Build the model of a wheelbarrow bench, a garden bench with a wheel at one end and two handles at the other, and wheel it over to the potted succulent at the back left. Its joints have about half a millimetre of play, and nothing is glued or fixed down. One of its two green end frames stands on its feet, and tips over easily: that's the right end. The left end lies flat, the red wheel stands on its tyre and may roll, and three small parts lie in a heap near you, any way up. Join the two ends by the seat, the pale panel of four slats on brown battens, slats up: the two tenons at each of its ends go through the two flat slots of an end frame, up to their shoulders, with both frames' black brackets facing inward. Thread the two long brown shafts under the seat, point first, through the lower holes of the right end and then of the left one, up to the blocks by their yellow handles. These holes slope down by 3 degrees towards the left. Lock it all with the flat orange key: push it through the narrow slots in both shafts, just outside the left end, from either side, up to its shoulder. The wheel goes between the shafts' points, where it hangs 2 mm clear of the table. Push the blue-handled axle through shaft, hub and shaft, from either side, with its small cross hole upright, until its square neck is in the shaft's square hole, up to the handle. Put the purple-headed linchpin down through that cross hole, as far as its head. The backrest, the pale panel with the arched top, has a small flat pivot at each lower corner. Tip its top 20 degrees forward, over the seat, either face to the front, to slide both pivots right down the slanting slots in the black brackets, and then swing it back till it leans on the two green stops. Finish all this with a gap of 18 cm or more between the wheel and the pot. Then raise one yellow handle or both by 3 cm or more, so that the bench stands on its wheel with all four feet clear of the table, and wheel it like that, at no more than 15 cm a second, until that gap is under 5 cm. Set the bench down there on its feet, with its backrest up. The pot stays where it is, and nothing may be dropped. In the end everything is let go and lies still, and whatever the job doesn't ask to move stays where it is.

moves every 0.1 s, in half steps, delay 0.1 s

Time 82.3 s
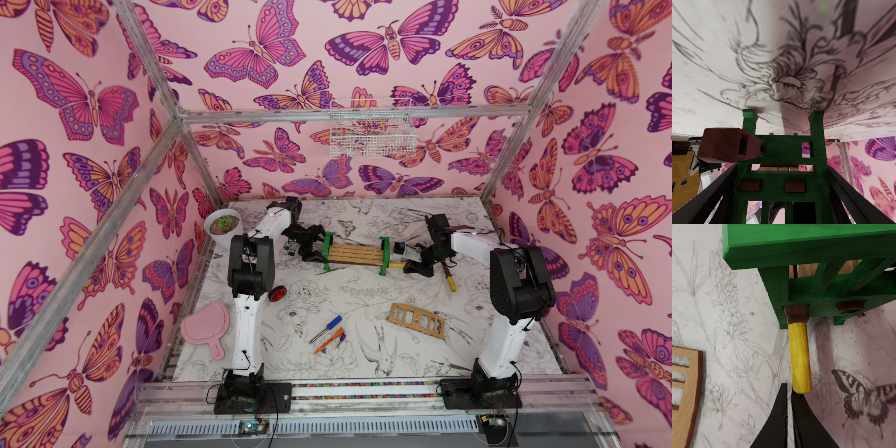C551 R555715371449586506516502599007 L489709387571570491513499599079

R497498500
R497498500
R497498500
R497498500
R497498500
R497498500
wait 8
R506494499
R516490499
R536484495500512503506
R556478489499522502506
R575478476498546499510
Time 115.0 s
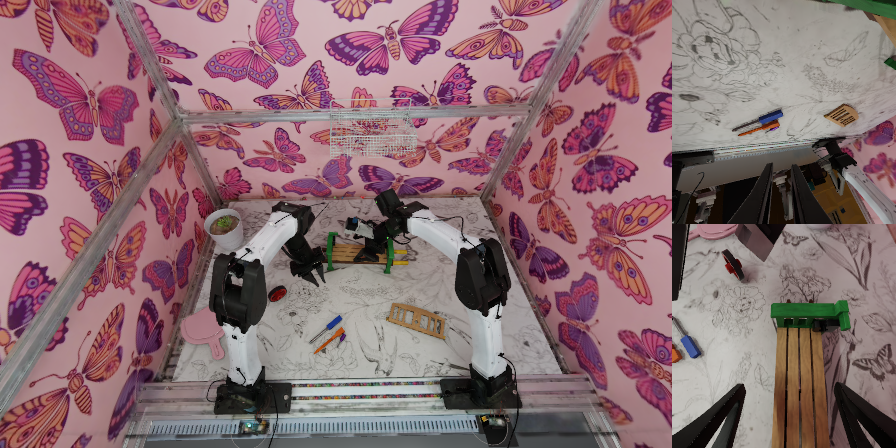C551 R511694380433574502503500600087 L485691344535588467593472525020

R530530527499512492500 L467502410548592516500
R526528525499512492500 L468502413548590516500
R523524520500510493500 L467504418548588516500
R518514513502506494500 L467504420548588516500
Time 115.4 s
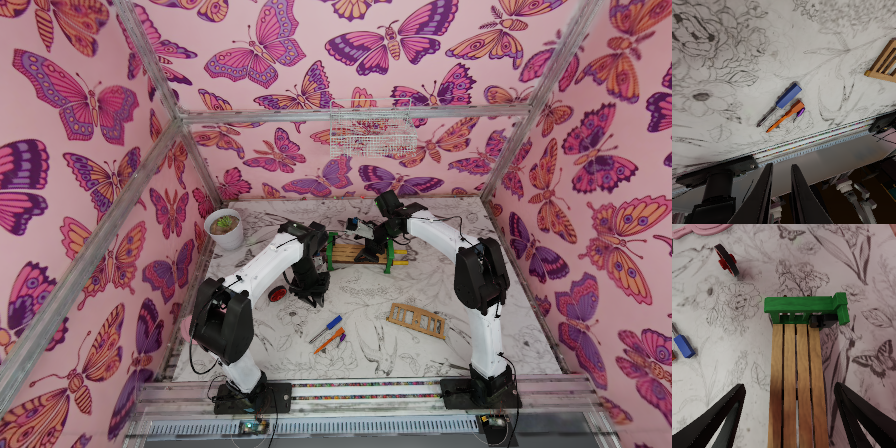C551 R513697382435576503506501600087 L484691327518595474594476475020

R510504507 L468502423548586516500
R500498503 L476510435545580516500
R497496500 L482518447544574515500
R497496500 L505544484535556514500
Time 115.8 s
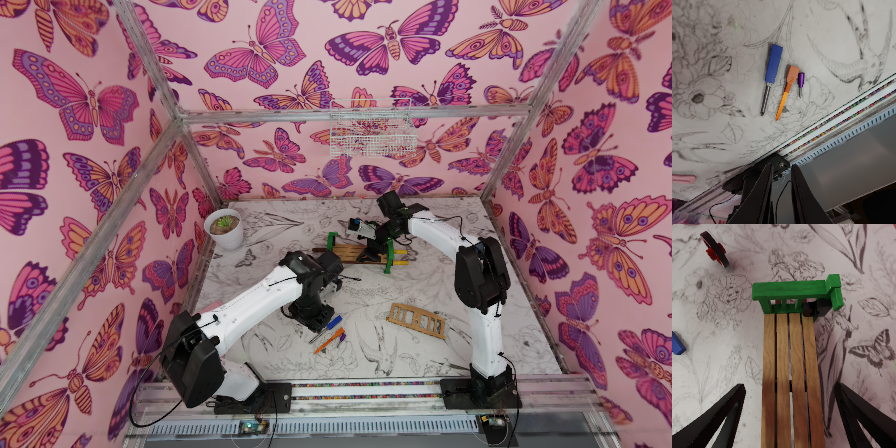C551 R515698383437577505508500600087 L484691311506599487573487433020

R497494500 L522564517530540510500
R497496500 L543582550522520507500
R497496500 L555592566519510504500
R499494502 L550576563516504502500
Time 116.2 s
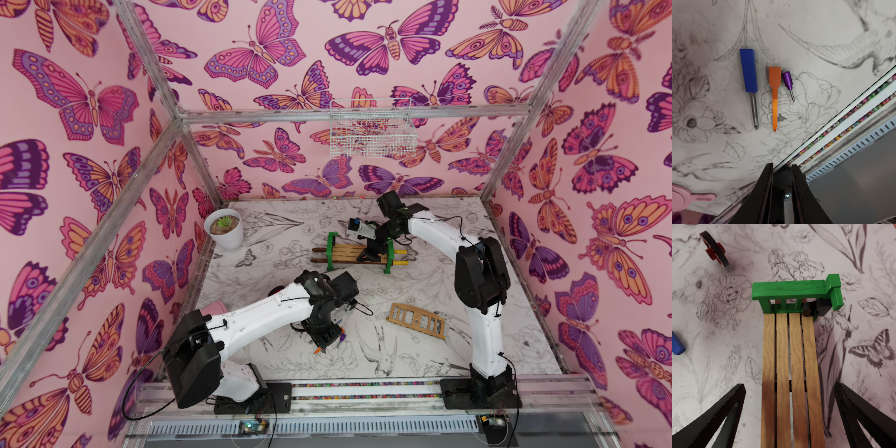C551 R515698383437577505508500600087 L489703312500600493562494422020

R499496502 L538556553516504499500
R499496502 L518528539514502498500
R497496500 L505512526513502500500
L496506519510502503500
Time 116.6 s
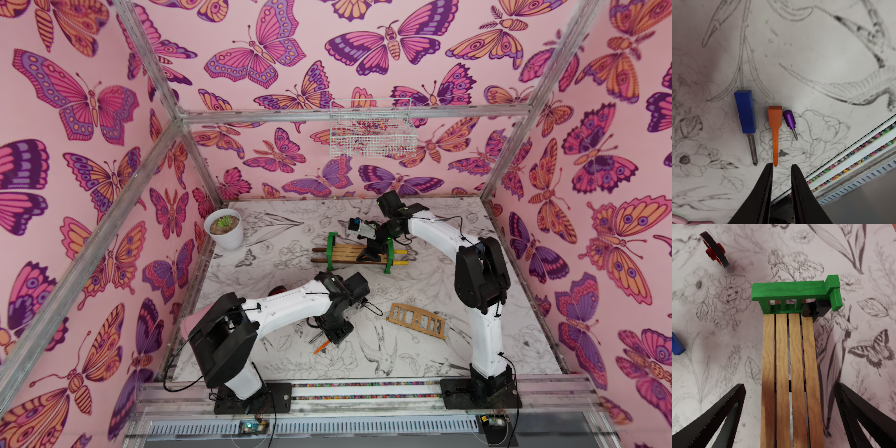C551 R515698383436577505508500600087 L495709317502600495562495422020

L489504514509502504500
L488504513508502506500
L486504512508502506500
L487504510506502505500
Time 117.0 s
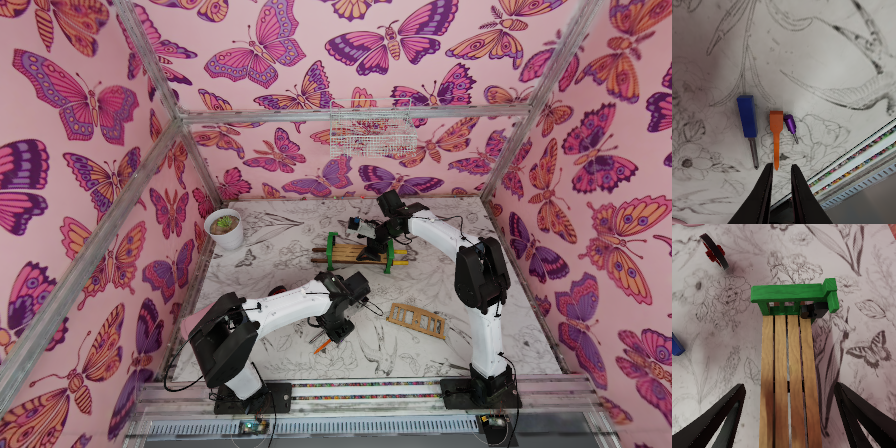C551 R514697383436577506508499600087 L495709318502600497561497421020

L490504507
L492504504
L497502500
L497500500
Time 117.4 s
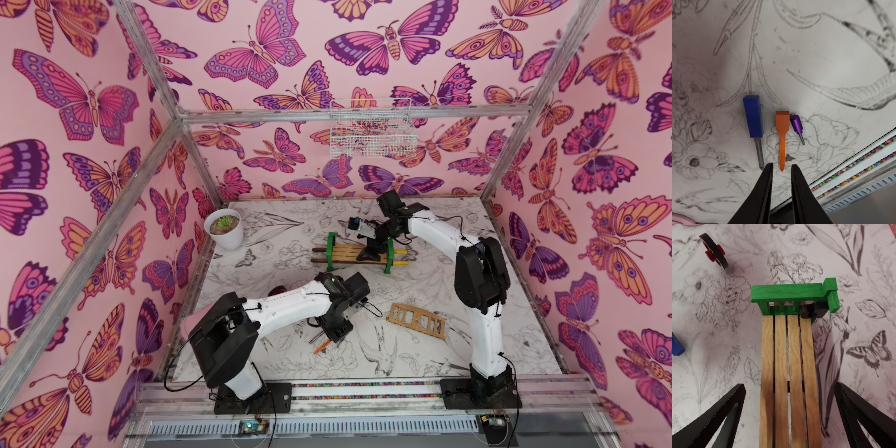C551 R514698383436577506508499600087 L494710318500600499560500420020

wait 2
R498504499 L500504500
R494510498 L500510500
R484520501497500500500 L500524500
R480528503 L502534501500496500500
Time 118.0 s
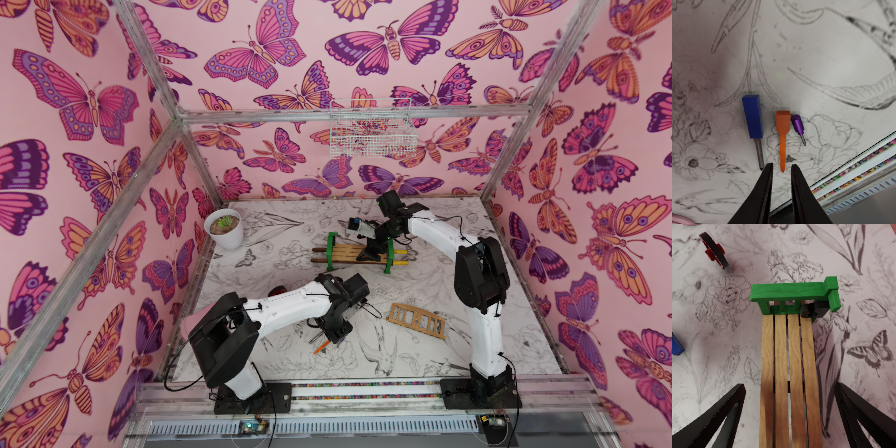C551 R515699383437577505508500600087 L494711318499600499560500420020

R478526503 L503532502
R473518502 L505532504
R473512502502500501500 L505528504
R476510505 L505528504
